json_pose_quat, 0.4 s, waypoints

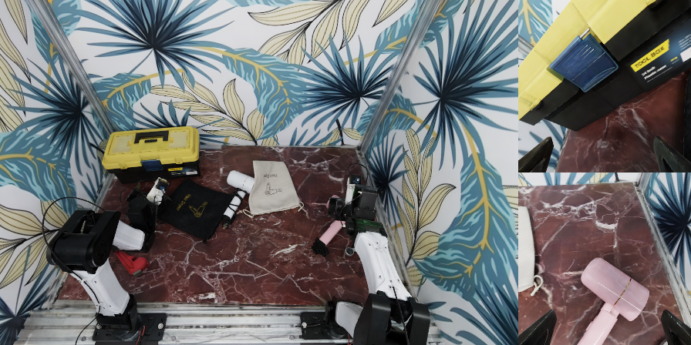R 339 -377 148, 72 -17 -67, -16 -98 8, 91. L 434 330 89, 95 23 -22, 4 -77 -64, 91. Camera -111 -58 886, 62 -2 -78, -1 -100 2
{"right": {"position": [0.339, -0.377, 0.148], "rotation": [0.067, 0.912, -0.056, 0.401], "gripper": 0.091}, "left": {"position": [0.434, 0.330, 0.089], "rotation": [0.285, -0.759, 0.183, -0.557], "gripper": 0.091}}

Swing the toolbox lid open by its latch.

{"right": {"position": [0.297, -0.400, 0.172], "rotation": [0.022, 0.976, -0.022, 0.217]}, "left": {"position": [0.469, 0.330, 0.115], "rotation": [0.458, -0.625, 0.352, -0.525]}}
